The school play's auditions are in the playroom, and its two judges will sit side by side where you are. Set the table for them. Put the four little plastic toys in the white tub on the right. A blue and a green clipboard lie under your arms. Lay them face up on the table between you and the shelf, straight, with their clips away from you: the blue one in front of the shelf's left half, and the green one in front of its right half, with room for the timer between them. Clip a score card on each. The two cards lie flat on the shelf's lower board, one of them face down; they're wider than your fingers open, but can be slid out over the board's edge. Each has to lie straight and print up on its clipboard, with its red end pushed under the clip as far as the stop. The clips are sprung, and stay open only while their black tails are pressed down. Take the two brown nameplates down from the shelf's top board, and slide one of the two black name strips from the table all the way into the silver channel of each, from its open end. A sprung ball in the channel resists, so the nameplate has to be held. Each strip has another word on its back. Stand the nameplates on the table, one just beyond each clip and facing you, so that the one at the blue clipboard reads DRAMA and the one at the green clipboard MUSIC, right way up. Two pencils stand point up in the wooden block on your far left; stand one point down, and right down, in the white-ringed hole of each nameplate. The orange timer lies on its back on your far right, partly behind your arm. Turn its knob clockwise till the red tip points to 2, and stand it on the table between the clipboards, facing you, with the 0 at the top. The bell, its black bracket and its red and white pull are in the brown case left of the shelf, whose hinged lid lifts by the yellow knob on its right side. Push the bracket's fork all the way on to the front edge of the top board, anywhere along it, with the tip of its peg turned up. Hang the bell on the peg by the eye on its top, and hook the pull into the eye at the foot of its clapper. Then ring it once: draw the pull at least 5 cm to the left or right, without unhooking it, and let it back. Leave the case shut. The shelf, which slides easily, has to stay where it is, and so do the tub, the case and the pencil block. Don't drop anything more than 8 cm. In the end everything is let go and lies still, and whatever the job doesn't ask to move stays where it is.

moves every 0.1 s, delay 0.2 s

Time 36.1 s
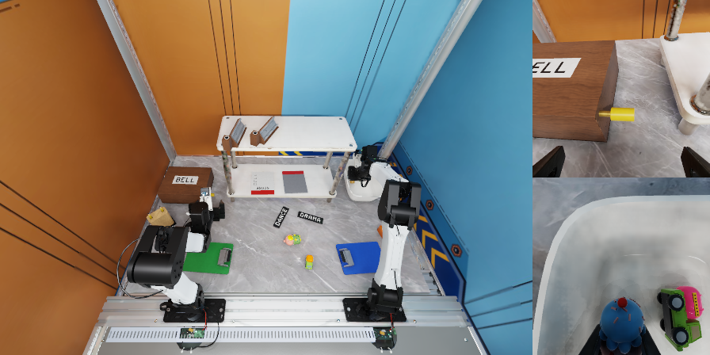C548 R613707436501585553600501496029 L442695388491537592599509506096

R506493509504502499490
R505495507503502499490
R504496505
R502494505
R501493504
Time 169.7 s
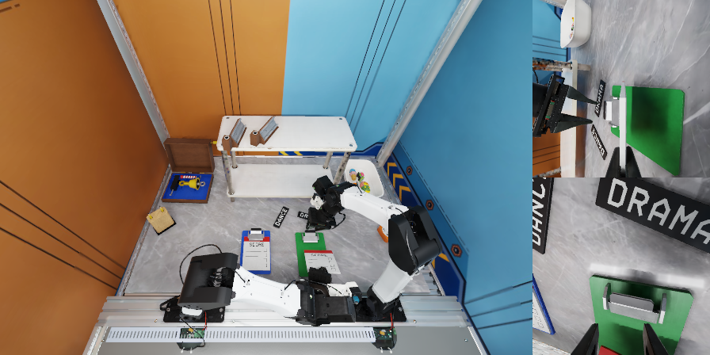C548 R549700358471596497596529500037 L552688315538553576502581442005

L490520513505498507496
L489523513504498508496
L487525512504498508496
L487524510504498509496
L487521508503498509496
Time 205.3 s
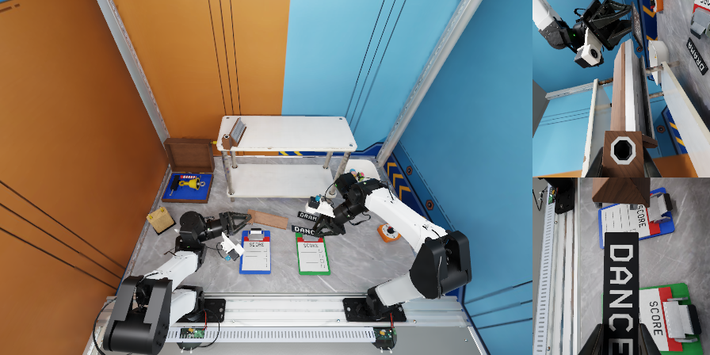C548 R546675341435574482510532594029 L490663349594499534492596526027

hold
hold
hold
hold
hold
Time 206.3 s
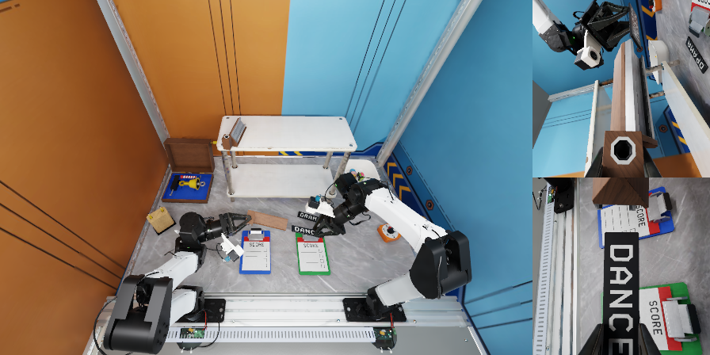C548 R546675341435574483511531594029 L490663349594499534491596528027

R494498495498503501490
R494498496498502501490
R493498498
R492499500
R492499502
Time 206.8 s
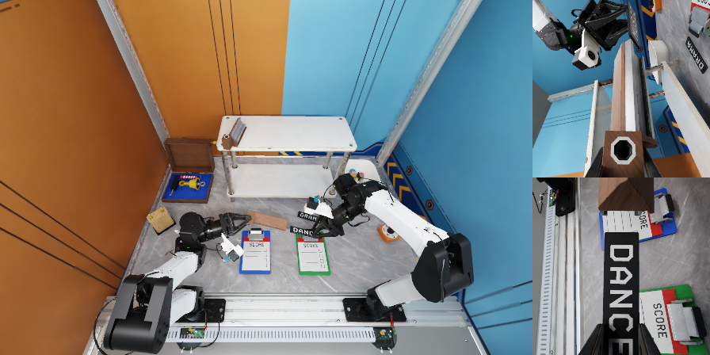C548 R544675340435574483512532594029 L490664349594499534491596528027

R492499502
R492499503
R493499504
R495499504
R497499504
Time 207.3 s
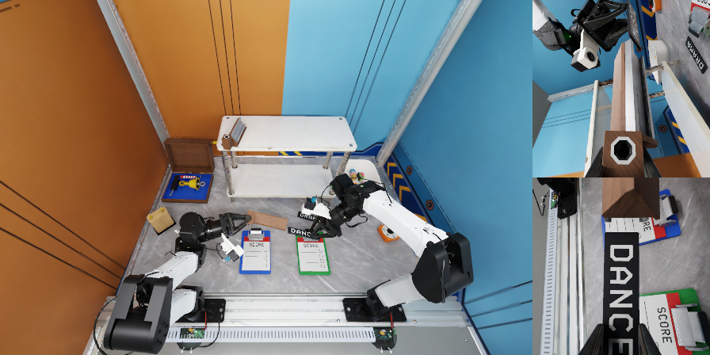C548 R542674339435574482512534593029 L490664349594499534491596528027

R497499504
R497499504
R497499504
R497499504
R498499503
R498499501
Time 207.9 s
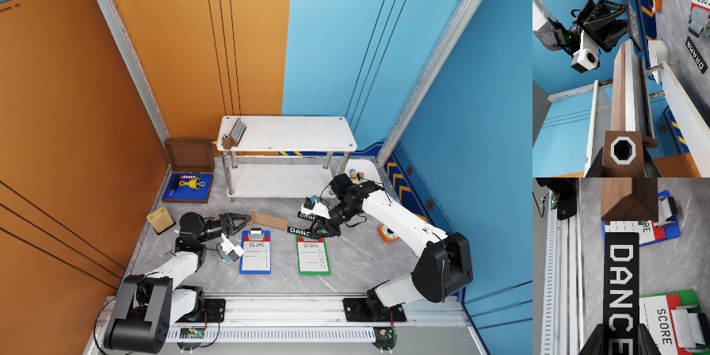C548 R542674339435574482513534593029 L490664349594499534491596528027

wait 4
R498498501500500502490
R496497502500499503490
R496497502
R497498502
hold
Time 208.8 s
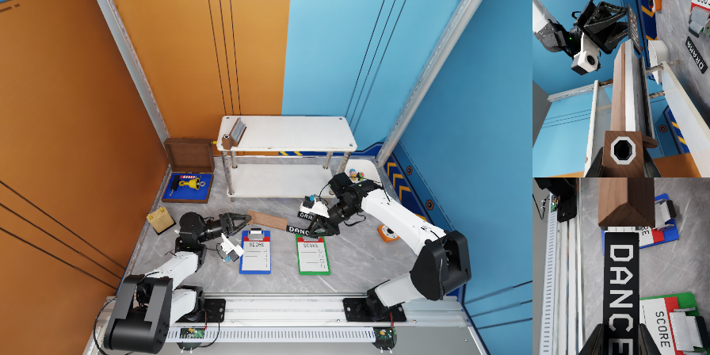C548 R541674341434573482512534593029 L490664349594499534491596528027

hold
hold
R500499499
R500500498
R499500499
R497500499
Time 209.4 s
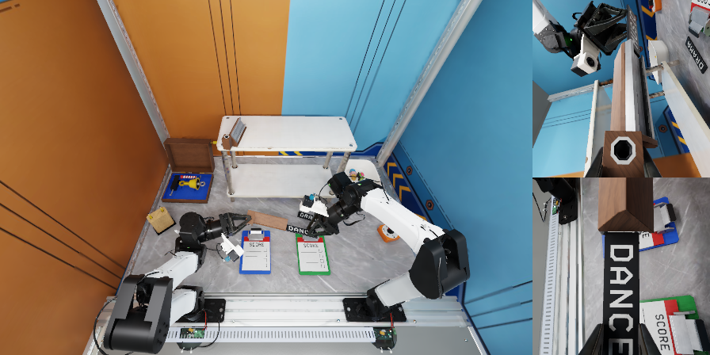C548 R540674341433572482512535593029 L490664349594499534491596528027

R496500499
R495499499
R494499501
R491498501
R489498502
R489497502
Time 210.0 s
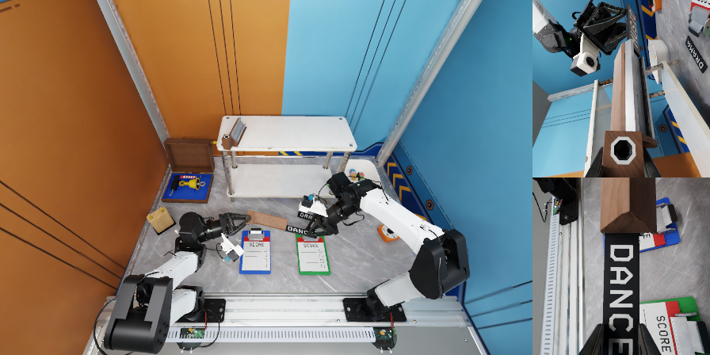C548 R539674340434572481511535593029 L490664349594499534491596528027

R490497502
R490497502
R493498502
R496498502
R498498501
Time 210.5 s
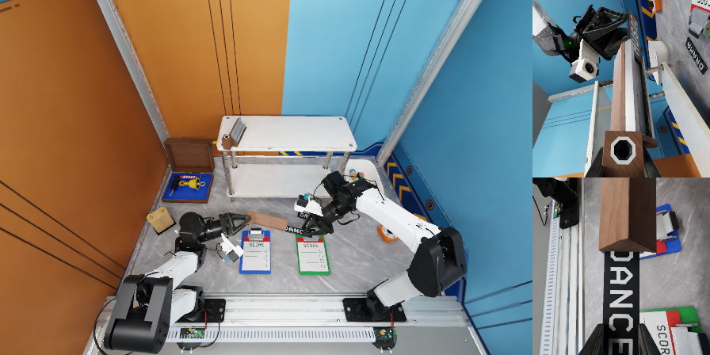C548 R536673341433572481511535593029 L490664348594499533491596528027

R499498501
R499499501
R499499501
R499499501
hold
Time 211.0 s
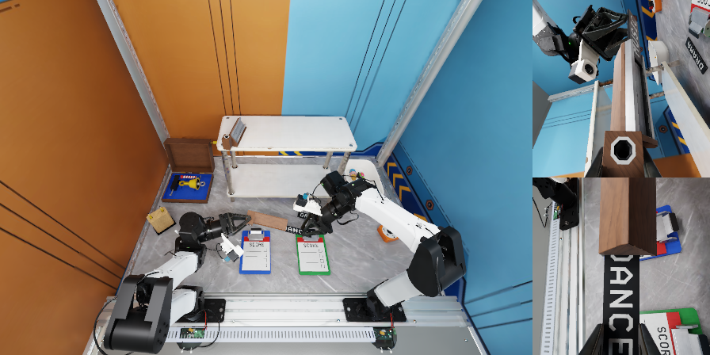C548 R535673341433572481511535593029 L490664348594499533491596528027

hold
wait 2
R498499501501500500509
R496500502
R493500502
R492500502
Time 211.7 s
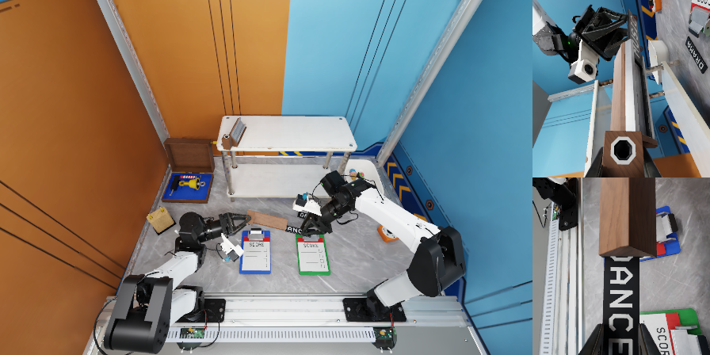C548 R535673341433572482511534593029 L490664349594499534491596528027

R492499502
R492499502
R491499502
R492499502
R492500502
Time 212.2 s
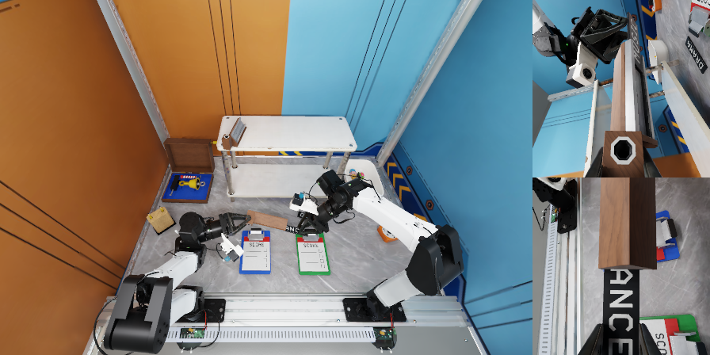C548 R532673342434573482511534594030 L490664349594499534491596528027

R491500502
R492500502
R491499502
R491499502
R492499502
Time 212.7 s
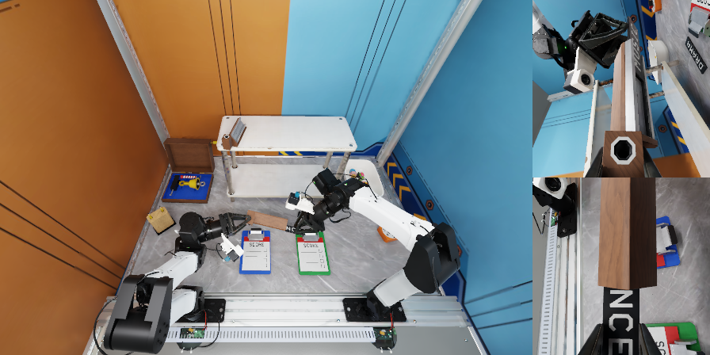C548 R529672342434573482511533594030 L490664349594499534491596528027

R492500503
R491500503
R491500503
R494500502
R497500502
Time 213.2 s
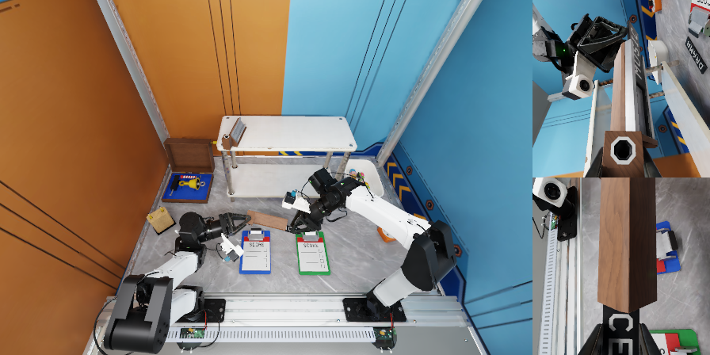C548 R525672343434572482511534594030 L490664349594499534491596528027

R499501501
hold
hold
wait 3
R500501501500500500522
R500501501500500500522
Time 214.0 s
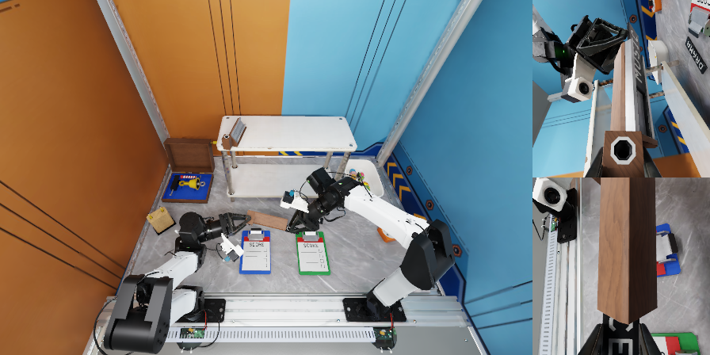C548 R524672343433572482511534593030 L490664349594499534491596528027

R501501500499500500513
R502502499
R511507496498500498500
R520512493499499496500
R526516490498499495500
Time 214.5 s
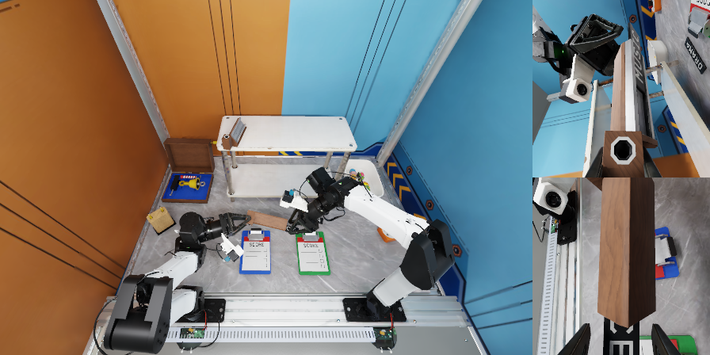C548 R524671343433572482511533594051 L490664349594499534491596527027

R529517487498499495500
R527512487499498495500
R520506489501498497500
R517505490501498497500
R517507489500499496500
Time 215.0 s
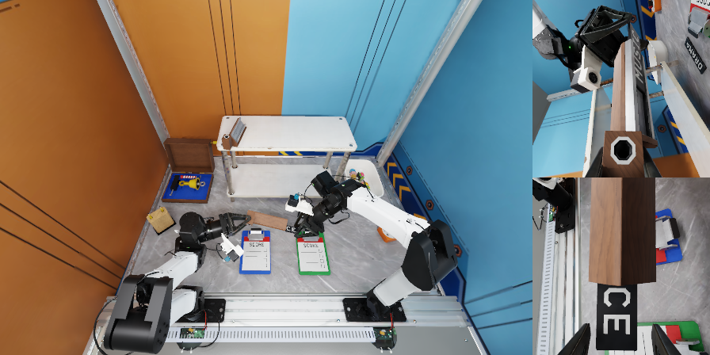C548 R530675342435573480510534593051 L490664349594499534491596527027

R518508490500499496500
R519508490500500496500
R519508491500500496500
R518508490500499495500
R516507491500499495500
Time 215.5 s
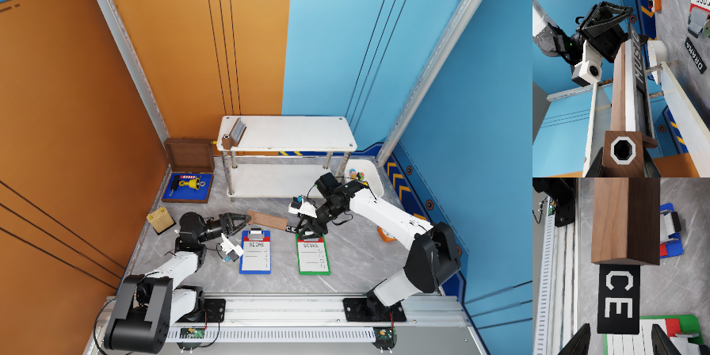C548 R533677341436574480510534594051 L490664349594499534491596527027

R514506491499500496500
R513506492499500496500
R512505493499500496500
R511504493500500496500
R511504493500500496500
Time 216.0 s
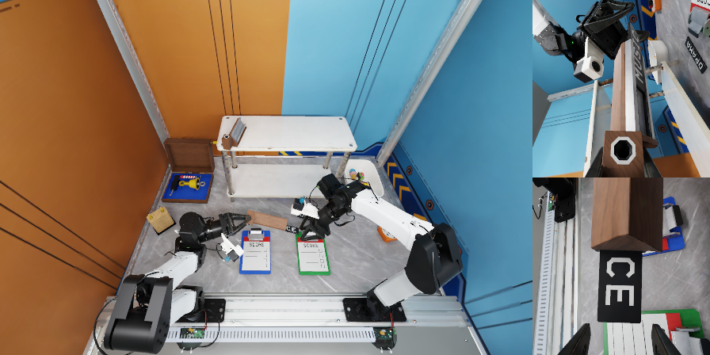C548 R534678340436574480509534594051 L490664349594499534491596528027

R509504494500501497500
R506503496
R503502498
hold
hold
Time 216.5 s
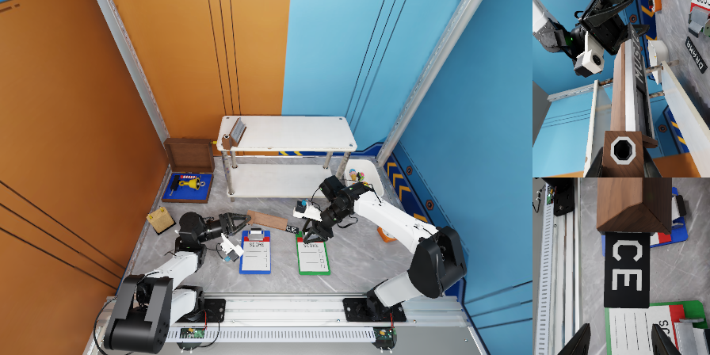C548 R537678339438576480510533594051 L490664349594499534491596528027

hold
hold
R500500501500500500460
R500500501500500500460
R499500501500500500478
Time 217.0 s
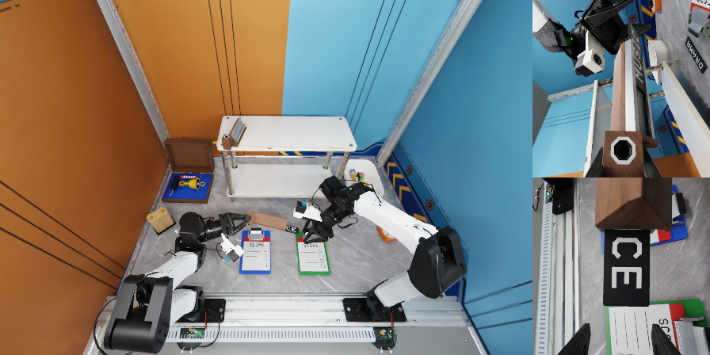C548 R537679339439576480511533594032 L490664349594499534491596528027

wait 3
R493499501
R487498502
R482497504
R478496506
R477495510
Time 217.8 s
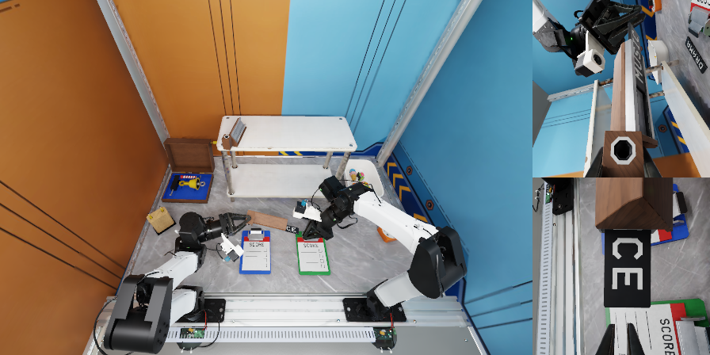C548 R536679338439577479511534593011 L490664349594499534491596528027

R477496511
R477496510
R476496509
R474495510
R471493511502500503500
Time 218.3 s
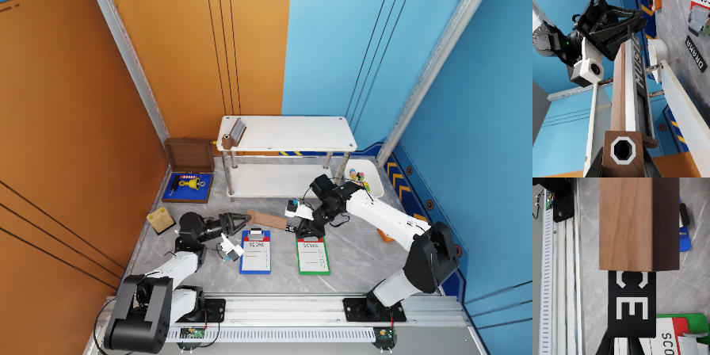C548 R530678339441578479512535593011 L490664349594499534491596528027

R472493512502500504500
R474493511502500504500
R476493510502500504500
R480494509503500504500
R481494509503500504500
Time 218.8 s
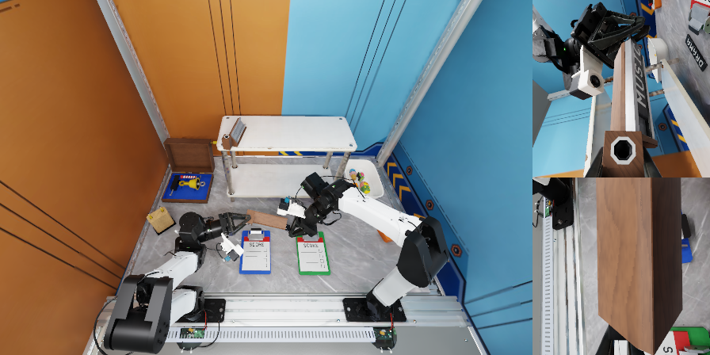C548 R524677340441578478512536593011 L489664349594499535491596528027

R481494509503500503500
R479494509503500503500
R478494509503499504500
R481495508502499504500
R484496508502499504500
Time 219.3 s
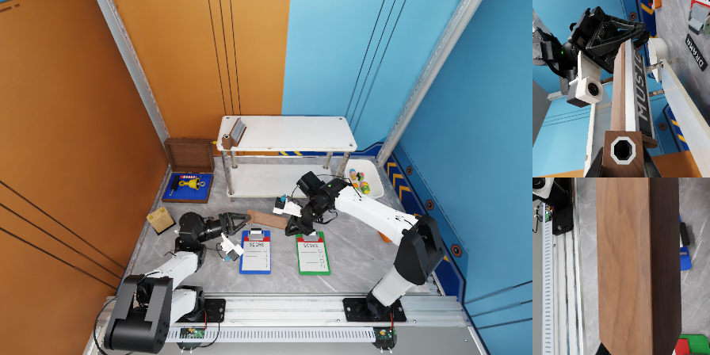C548 R521676341441578478513535593011 L489663349594499535491595528027

R485496507503499504500
R486495507503499504500
R486495507503499504500
R486495507503499505500
R486495506503499505500
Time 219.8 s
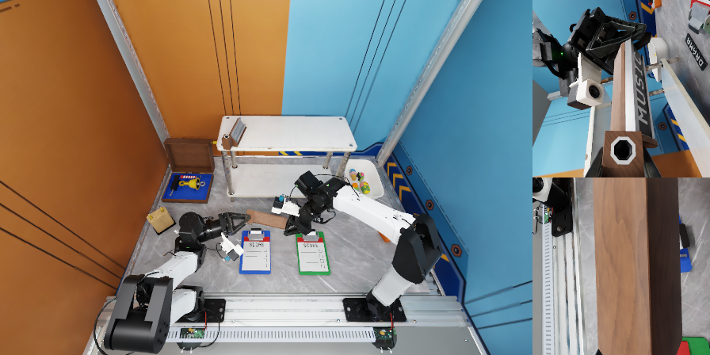C548 R520677341442578478514536592011 L489663349594499535491595528027

R487495505503499505500 L502500498
R487495505503498505500 L502500498
R487494505503498505500 L502500498
R495496504503498505540 L502500498
R503497502503498505540 L502500498
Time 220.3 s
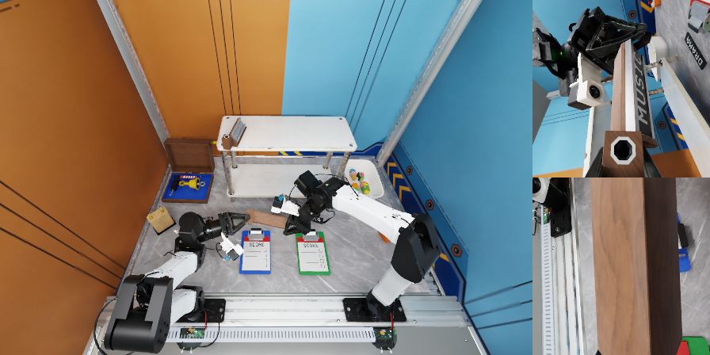C548 R520677341442579478515536592011 L489664350593499536490596528027

R514498499503498505524 L502500497
R525501496502498504500 L502500497
R538502492502499503500 L501499498
R545502490 L498499502
R537502488 L497499504
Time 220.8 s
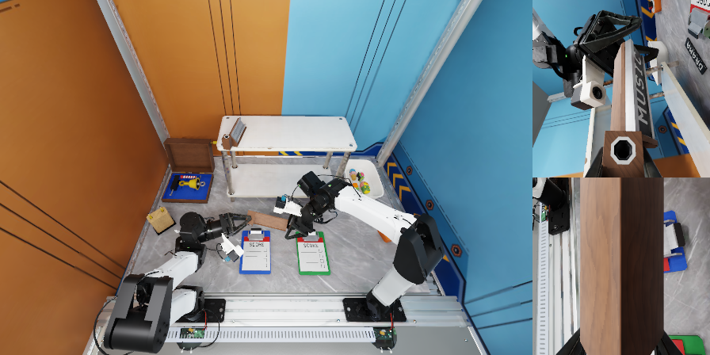C548 R523678342440578480513534593052 L490664348594499533491596528027

R534505497501499500500 L497499504
R533508506502501498500 L498499503
R534514515504504496500 L498499503
R535517522505506494500 L498499503
R532521524507506492500 L499499502
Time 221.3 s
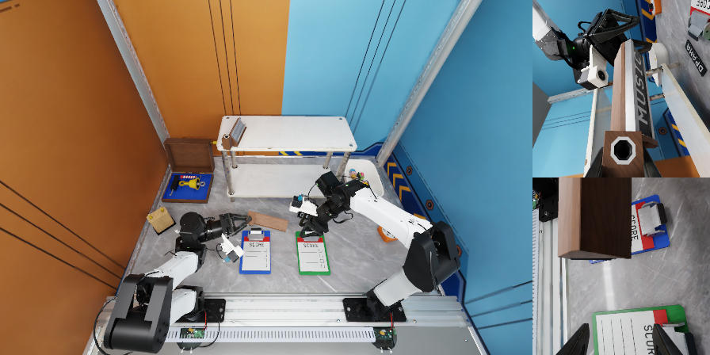C548 R536679346439578486515529595052 L490664348595499532492596528027

R530525528508506492500 L499499502
R529531529507507491500 L499499502
R529535530506507491500
R530536529507507491500
R531535529507507491500
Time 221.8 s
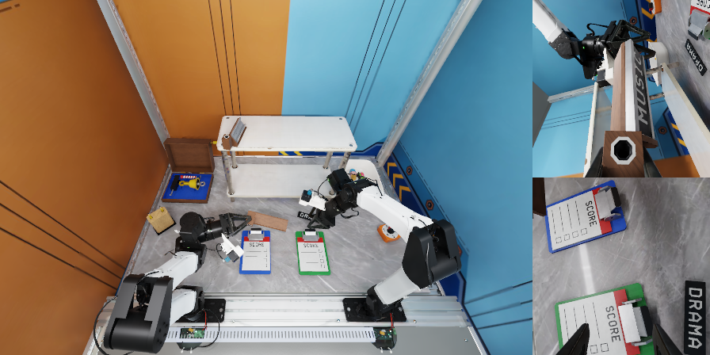C548 R546685359443582501527517595052 L490664348594499533491596528027

R530533526507507492500
R524526518505505493500
R522524513504504494500
R521521510503503495500
R521522508502503495500
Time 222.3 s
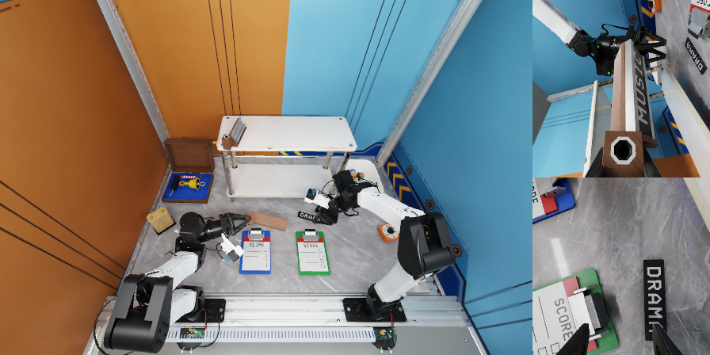C548 R554694369449585513535507594052 L490664349594499533491596528027

R520521506500503495500
R517519503500502496500
R515517501499502496500
R515517499499502496500
R514517499498502496500
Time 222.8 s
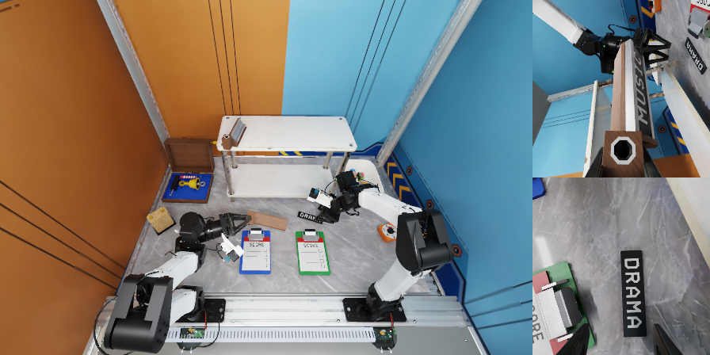C548 R558698374451585519538501593052 L490664349594499533491596528027

R515517498498502497500
R514517498498502497500
R512515496498502497500
R510513494497501497500
R509512493497501497500
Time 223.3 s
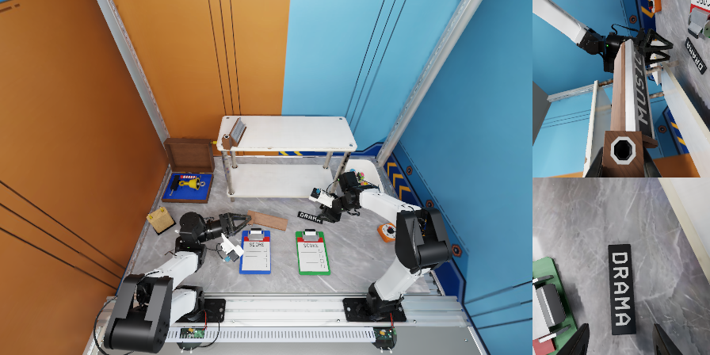C548 R560700376453585522539498592052 L490664349594499533491596528027

R508511492496501497500
R508511492496501497500
R508511492496501497500
R507511492496501498500
R506508493497501499500
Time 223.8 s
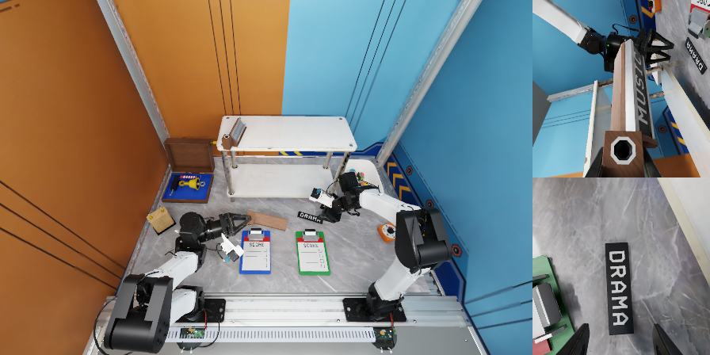C548 R561700376453586522540497592052 L490664349594499533491596528027

R503504495
R501501498
hold
hold
hold
